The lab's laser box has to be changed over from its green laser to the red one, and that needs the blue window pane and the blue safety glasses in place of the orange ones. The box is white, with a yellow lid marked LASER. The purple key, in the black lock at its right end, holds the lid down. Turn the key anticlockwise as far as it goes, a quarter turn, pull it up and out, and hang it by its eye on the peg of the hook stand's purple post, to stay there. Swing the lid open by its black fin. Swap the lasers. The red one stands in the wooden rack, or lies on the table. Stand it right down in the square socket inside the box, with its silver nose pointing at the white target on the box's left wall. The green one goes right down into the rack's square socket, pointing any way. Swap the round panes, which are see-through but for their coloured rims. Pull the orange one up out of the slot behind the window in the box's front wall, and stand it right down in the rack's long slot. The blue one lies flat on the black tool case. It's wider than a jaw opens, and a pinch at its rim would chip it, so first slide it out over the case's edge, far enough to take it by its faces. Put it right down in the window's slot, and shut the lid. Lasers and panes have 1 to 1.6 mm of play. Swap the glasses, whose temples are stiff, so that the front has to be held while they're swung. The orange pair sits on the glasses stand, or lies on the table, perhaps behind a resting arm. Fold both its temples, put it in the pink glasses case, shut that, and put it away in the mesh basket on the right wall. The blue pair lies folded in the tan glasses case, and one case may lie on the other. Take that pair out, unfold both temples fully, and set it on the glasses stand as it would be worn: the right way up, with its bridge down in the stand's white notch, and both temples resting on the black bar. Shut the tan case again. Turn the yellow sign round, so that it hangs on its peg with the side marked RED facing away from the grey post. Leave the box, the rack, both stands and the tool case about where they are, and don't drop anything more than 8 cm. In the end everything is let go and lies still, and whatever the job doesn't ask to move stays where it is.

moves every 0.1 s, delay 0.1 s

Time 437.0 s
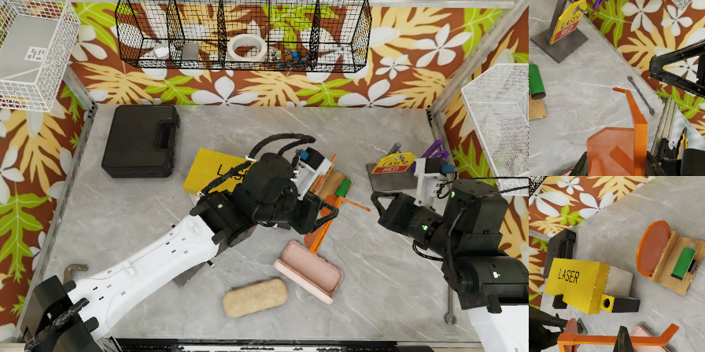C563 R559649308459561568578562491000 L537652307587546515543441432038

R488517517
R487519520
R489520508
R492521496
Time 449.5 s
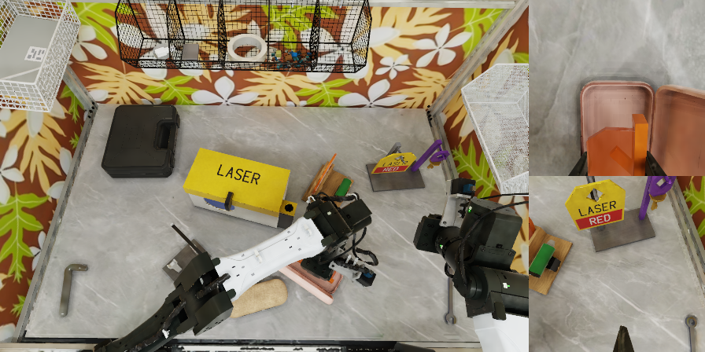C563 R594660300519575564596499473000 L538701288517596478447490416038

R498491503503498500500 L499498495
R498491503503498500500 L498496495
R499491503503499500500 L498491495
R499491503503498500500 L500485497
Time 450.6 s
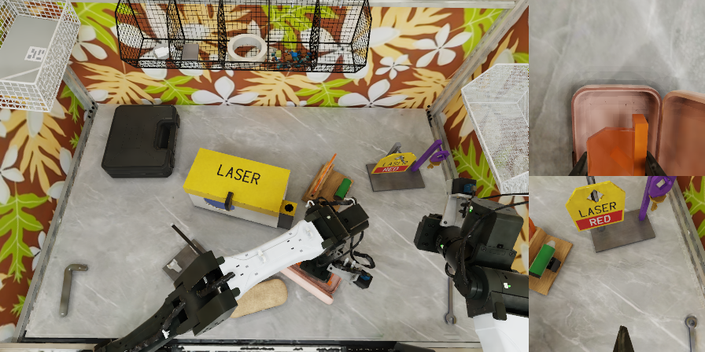C563 R594659300519575564596499473000 L539705288517596478446490416038

R499491503503499500500 L498489497
R499491503503499500500 L498493497
R499491503503499501500 L497496497
R499491503503499501500 L497497497
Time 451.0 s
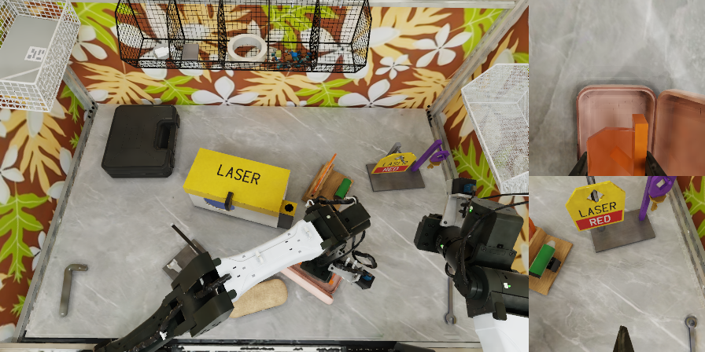C563 R594659300519575564596499473000 L539703288518596479446492416038

R499491503503499500500 L497497498
R498492503 L497497498
R499492503 L497497498
R499492503 L497497498
R499492503 L497497498
R499492503 L497497498
R499492503 L497497498
R499492503 L497497498
R499493502 L497497498
R499494502 L497497498
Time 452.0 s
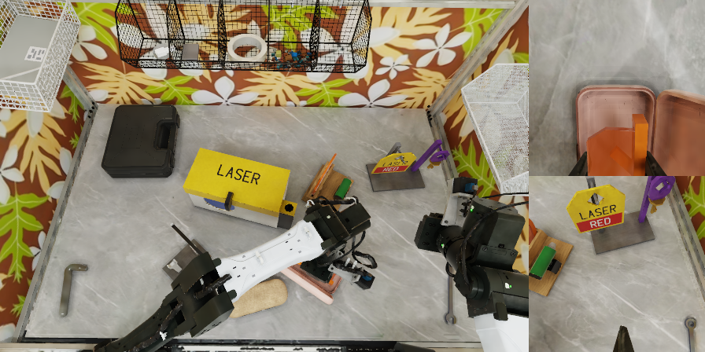C563 R594659300519574564596499473000 L539703287518596479446492416038

R499494502 L497497498
R500494502 L497497498
R499494502 L497497498
R499495502 L498497498
R499494502 L498497499
R499494502 L499496499
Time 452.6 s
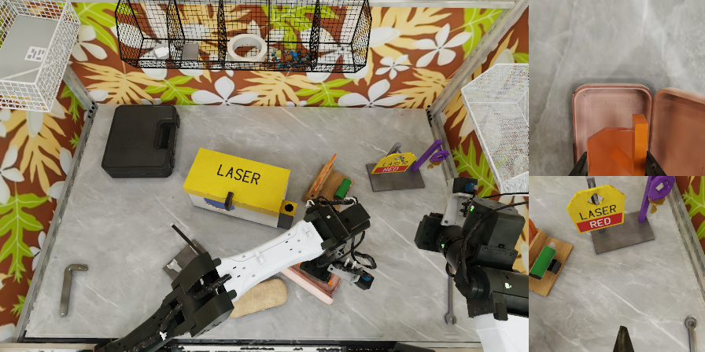C563 R594659300519574564596499473000 L538703287517596478446491416038

R499494502 L500497499
R500495502 L500497499
R499495502 L500497499
R499495502 L500497499
R499495502 L500497499
R499495502 L500497500
R500495502 L500497500
R499495502 L500497500
R499495502 L500497500
R499496502 L500497500
R499496501 L500497500
R499497501 L500497500
R499497501 L500497500
R500497501 L500497500
R499497501 L500498500
R499497501 L500498500
R499497502 L500503501502501498500
R499497502 L501508502504501496500
R500497501 L501509502504501496500
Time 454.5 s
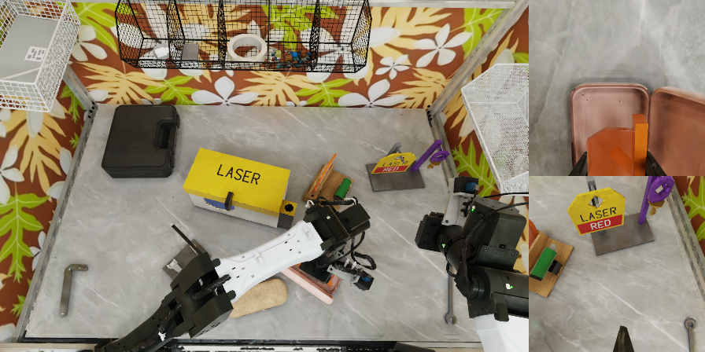C563 R594658300519574565596499473000 L537702287517596479446491416038

R499497501 L505509504503501496500
R499497501 L508509505503500496500
R499497502 L506510503502500497500
R500497501 L503513502
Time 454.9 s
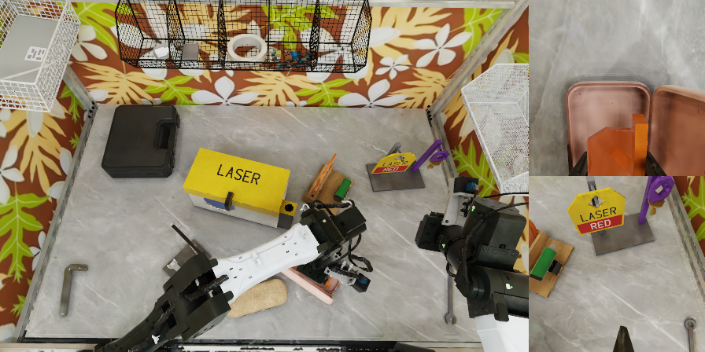C563 R594658300519574565596499473000 L537704287519596481445494417038

R499497502 L502512501
R499497502 L503510501
R500497501 L502508501
R500497501 L503505501
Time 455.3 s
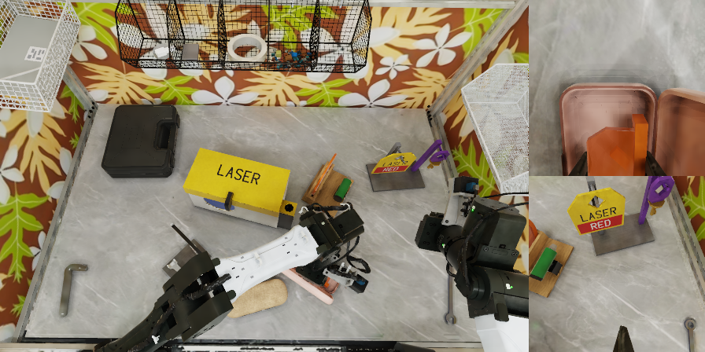C563 R594658300519574565596499473000 L537707287519596481445494417038

R499497501 L502505501
R499497501 L501505500
R499497501 L501505500
R500497501 L500505500
R500498501 L500505500
R500497501 L500505500
R499497502 L500504500
R499497502 L500504500
R499497501 L500504500
R500498501 L500504500
R500498501 L500504500
R499498501 L500504500
